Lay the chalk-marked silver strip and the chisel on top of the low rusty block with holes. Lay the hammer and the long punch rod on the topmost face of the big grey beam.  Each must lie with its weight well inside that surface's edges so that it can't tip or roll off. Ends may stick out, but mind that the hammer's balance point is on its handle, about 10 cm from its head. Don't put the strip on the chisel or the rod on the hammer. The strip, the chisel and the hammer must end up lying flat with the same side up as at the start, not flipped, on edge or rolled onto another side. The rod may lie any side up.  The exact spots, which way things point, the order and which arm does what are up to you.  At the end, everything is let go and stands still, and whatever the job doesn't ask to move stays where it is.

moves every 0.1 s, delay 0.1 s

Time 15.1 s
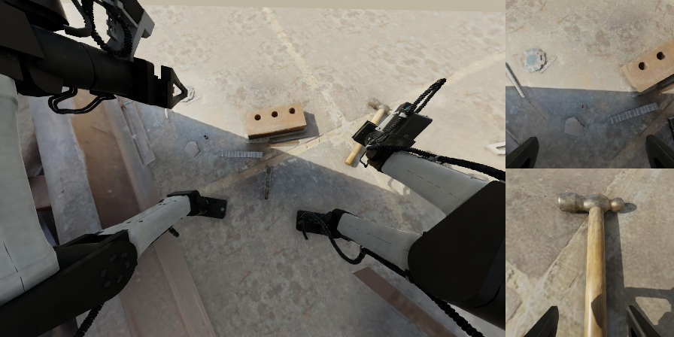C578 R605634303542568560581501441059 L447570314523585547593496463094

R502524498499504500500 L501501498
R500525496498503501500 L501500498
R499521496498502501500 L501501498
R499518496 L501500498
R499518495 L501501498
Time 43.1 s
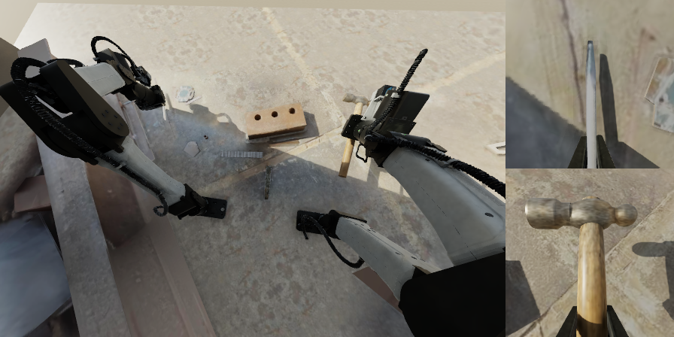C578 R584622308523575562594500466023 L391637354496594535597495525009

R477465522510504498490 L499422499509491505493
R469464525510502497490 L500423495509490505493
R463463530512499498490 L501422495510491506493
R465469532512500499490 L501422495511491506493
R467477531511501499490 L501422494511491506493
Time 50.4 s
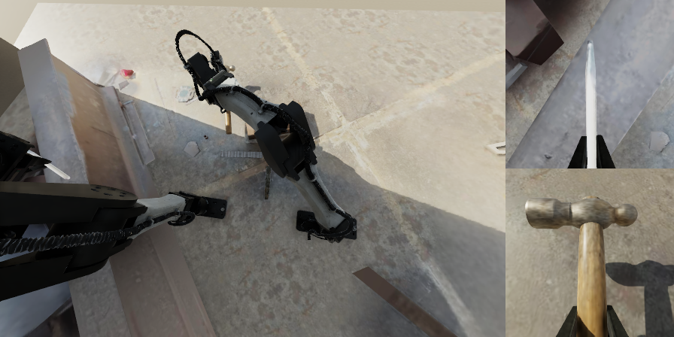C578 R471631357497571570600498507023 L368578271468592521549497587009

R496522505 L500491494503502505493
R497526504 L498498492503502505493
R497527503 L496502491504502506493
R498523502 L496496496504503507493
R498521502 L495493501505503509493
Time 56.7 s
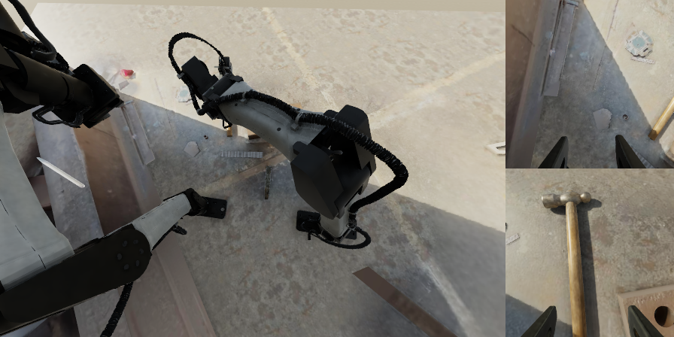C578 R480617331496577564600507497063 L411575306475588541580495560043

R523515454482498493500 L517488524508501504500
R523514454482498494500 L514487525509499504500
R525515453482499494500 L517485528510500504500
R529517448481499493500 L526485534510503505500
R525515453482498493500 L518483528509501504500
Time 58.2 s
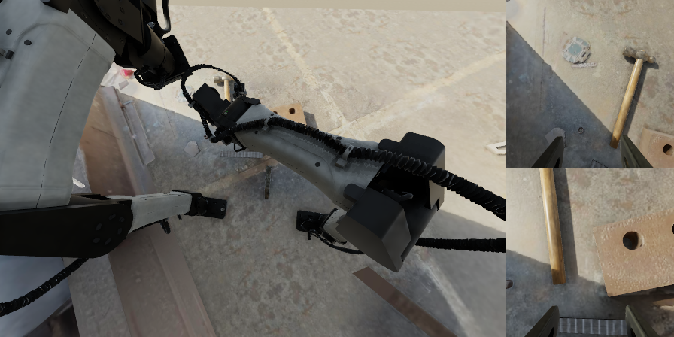C578 R489619307496586551599509493058 L442581334482584551593497537050

R532520447481499492500 L524507532511507502500
R529517452482499492500 L518505526509505502500
R528516452482499492500 L516510525510506502505
R531517450482499492500 L516513525511507502505
R534520445480499491500 L519520526511509503500
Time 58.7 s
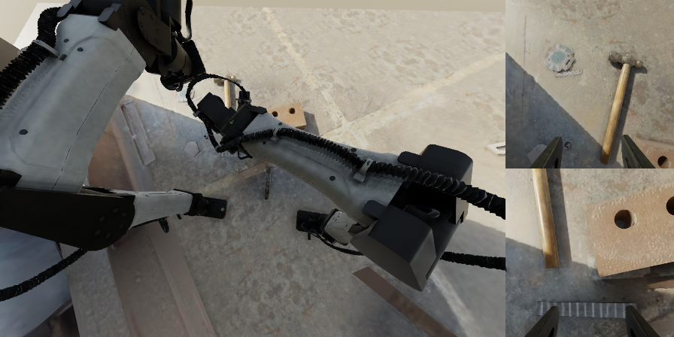C578 R492620300495588547599510492058 L449589340485582555595497530053

R531518451481499491500 L516508523511507502500
R531517452482499492500 L516509524511508501500
R533518450481500492500 L516512524512508501500
R536518446481500491500 L517522523511510501500
R531515452482499492500 L516514520509508501500
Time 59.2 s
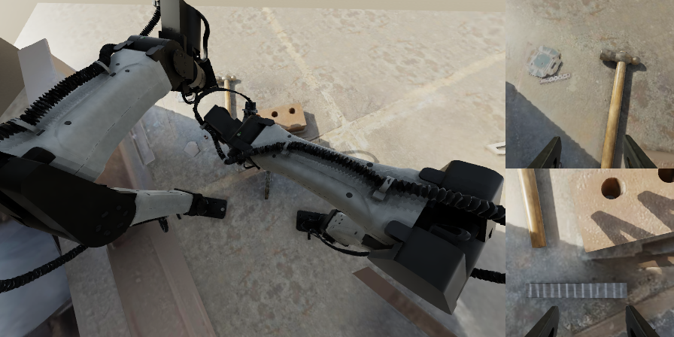C578 R495622292495591542599510490058 L452602344488580559597498522054

R535517446481500491500 L518512522510509500505
R539519439479500491500 L520512525512509499505
R543521432478500490500 L521520523511510499500
R539518440479500491500 L518515520509509499500
R538517444480501490494 L518508521510509499500
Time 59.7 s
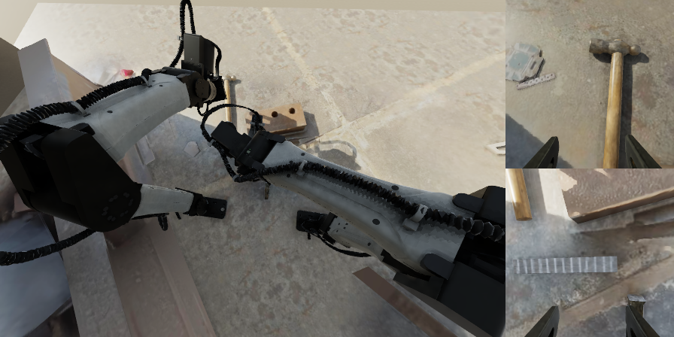C578 R499624281494593537599511489058 L456616347491579560599500514059

R538517448480501490494 L517500522511508499500
R538517448480501490500 L517502520510507499500
R537516451481500489500 L516503517509507499500
R536515454482500489500 L515500515508506499500
R535515456482500489500 L513497514508505498500
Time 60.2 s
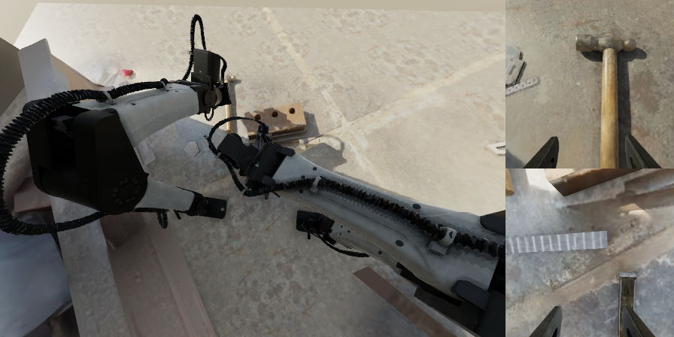C578 R502625273493595531598512487053 L458624350495577563600500508059

R536514458483500488500 L513495514508505498500
R536513459483500488500 L512496512507505499500
R535513459483499488500 L512497512507505499500
R536514459483499488500 L512497512507505499500
R535513461484499488500 L512495511506504499500
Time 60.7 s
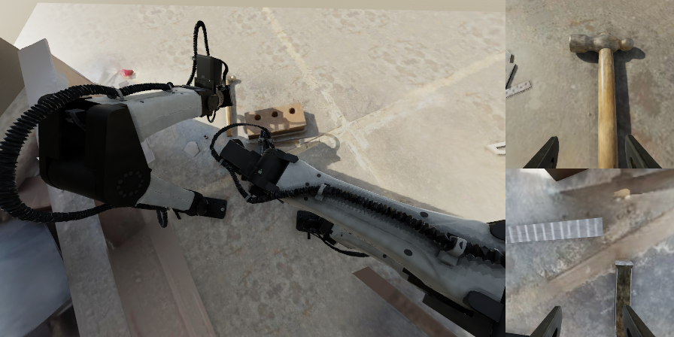C578 R503626270492596529598512486053 L459627352496576565600500506059

R535512464484499488500 L511492510506504499500
R533512466485499488500 L511490509506503499500
R533512467485499488500 L510489509506503498500
R533512468485499488500 L510490508505503498500
R533512468485499488500 L509490508505503499500
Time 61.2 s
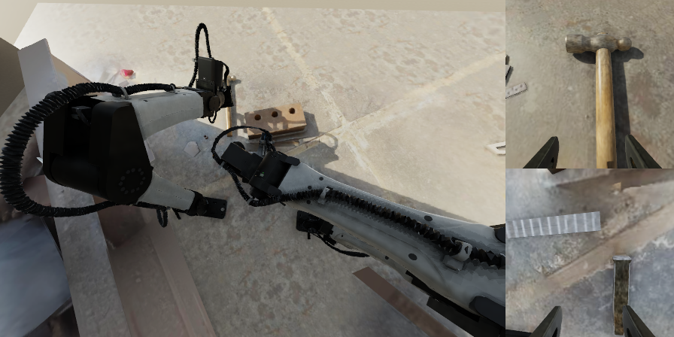C578 R503626268492596528598512486053 L460627353497575566600500504059

R533511468485499488500 L509490508505503499500
R533511468485499488500 L508490508505502499500
R533511468485499488500 L508490508505502499500
R533512468485499488500 L508490508505502499500
R533512469485499488500 L509490508505502499500
R531510471487499488500 L509490508505503498500
R528508474488499488500 L509490508505503498500
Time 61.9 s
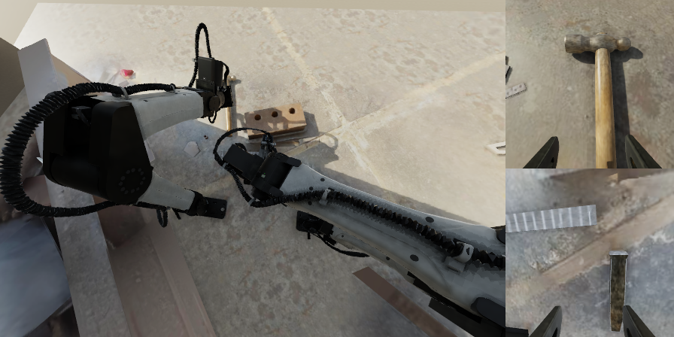C578 R505627266492596525598511486053 L460627353497575566600500504059

R528508475488499488500 L509490508505502498500
R528508475488499489500 L508490508505502499500
R528508476488499489500 L508490508505502499500
R527508476489499489500 L508490508505502499500
R528508476489499489500 L508490508505502499500
R528508476489499489500 L509490508505502499500
R528508476489499489500 L509490508505502499500
R528508476489499489500 L509490508505502499500
R528508476489499489500 L508490508505502499500
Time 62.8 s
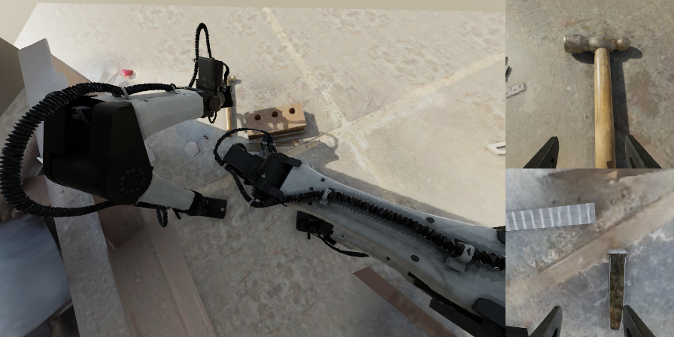C578 R505627266493597524598511486053 L460627353497575566600500504059

R526507478489499489500 L508490508505502499500
R522505482491499490500 L507491507505502499500
R518504486493500492500 L506491507504502499500
R516503489494500492500 L506492506504502499500
R516503489495500493500 L506492506504502499500
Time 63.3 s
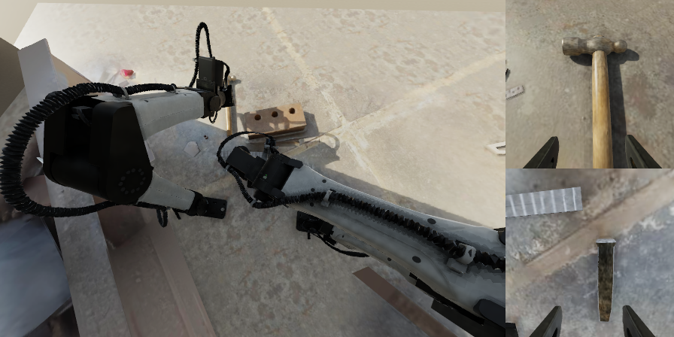C578 R508628263496598519599507486053 L461627353498575566600500503059

R515503490495500493500 L506492506504502499500
R515503490495500493500 L506492506504502499500
R515503490495500493500 L505492505503502499500
R515503490495500493500 L505493505503502499500
R517513492496499493500 L508505512503501499500
R519522493496498493500 L511516517503500499500
R517522495496498494500 L511515517503500499500
R510520500498498496500 L510511518505501498500
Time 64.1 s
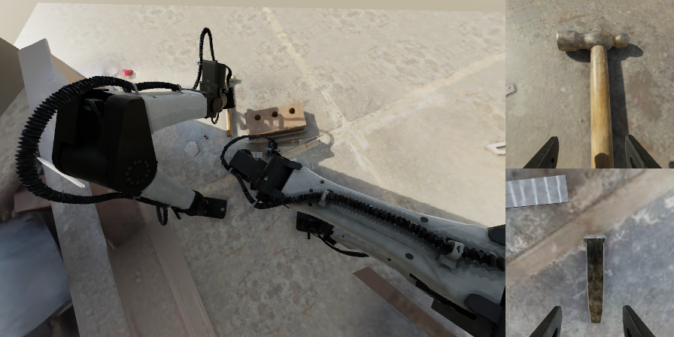C578 R511631260500599516599503487053 L462633354498576564600501503059

R504518503 L508501521508500498500
R505521503498499497500 L507502522509500497500
R507521502498499496500 L506503519507500498500
R507519502498500496500 L506500517507500498500
R506516501498500496500 L505498516507500498500
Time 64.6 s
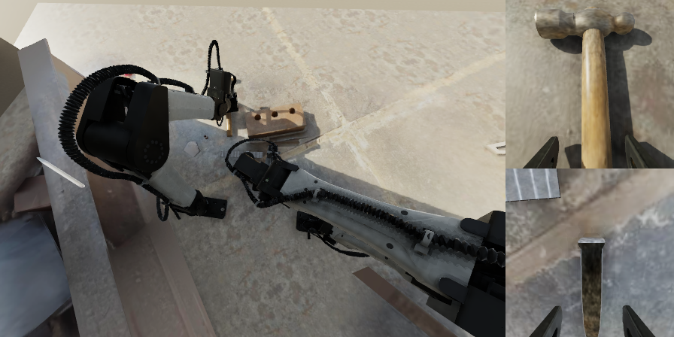C578 R512636261499599517599503488053 L463641356498576565600501502059

R506515501498500496500 L505497515506500498500
R507515501497500496500 L504500513505500498500
R508515500497500496500 L503502511504500499500
R509514500497500496500 L503505509
R509513499497499495500 L502506507
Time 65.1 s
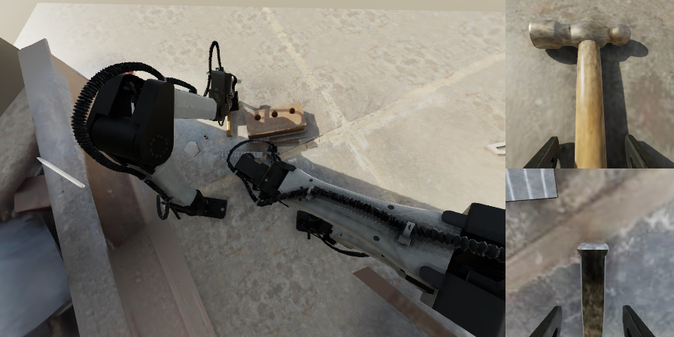C578 R511640261498598517599504488053 L464641360499573569600499502059

R508511499497499495500 L501505504
R508509499497499495500 L501505502
R509508499497500495500 L501506501
R509508499497500495500 L500506501
R509508498497500495500 L500506501
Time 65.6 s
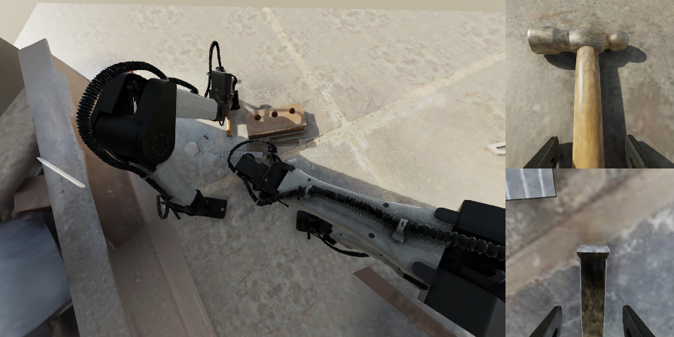C578 R511641261498598517599504488053 L464641361499571570600498502059

R509508498497500495500 L501506500
R509508498497500495500 L501506500
R510508498497500495500 L500506500
R510508498497500495500 L500506500
R509507498497500496500 L500506500
R507505499498500496500 L500506500
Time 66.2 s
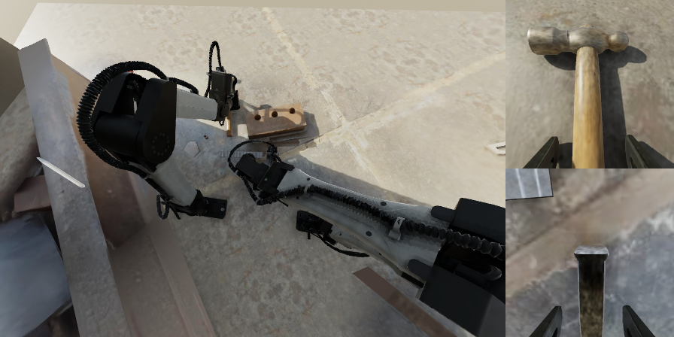C578 R512641262498599517599504488053 L464641361499571570600498502059

R506505499498500496500 L500506500
R506505499498500496500 L500506500
R506505499498500497500 L500506500
R506504499498500497500 L500505499
R506504499498500497500 L500505499
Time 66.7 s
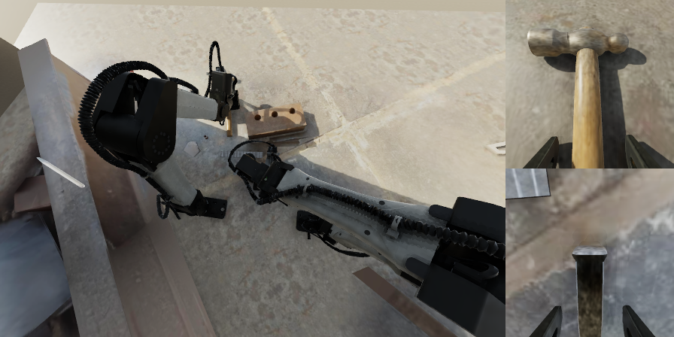C578 R512641262499599517599503488053 L464641361499571571600499503059

R506504499498500497500 L500506499
R506504499498500497500 L500505499
R506504499498500497500 L500505498
R505504498498500497500 L500505498497499500500
R504503498498500497500 L500505498497499500500
R504501498 L500505498497500500500
R503500498 L500505498497500500500
R503500498 L500505498497500500500
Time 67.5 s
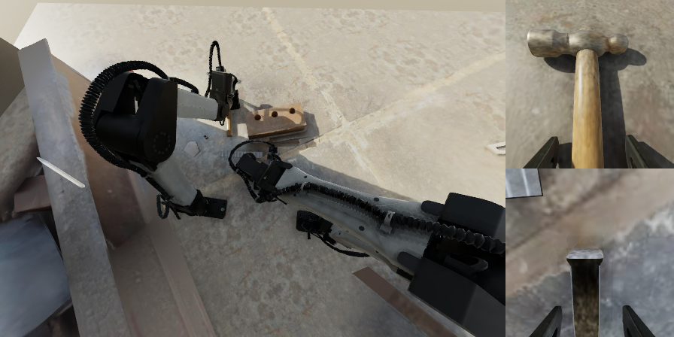C578 R513642262501599516599501488053 L464641362499570571600499503059

R503500498 L500505498497500500500
R503500498499500499460 L500505498497499500460
R503500498499500499460 L500505498497499500460
R503500499499500499466 L500505497497500500460
R504500498499500498480 L501506497497500500477
R504500498499500498480 L501506497497500500478
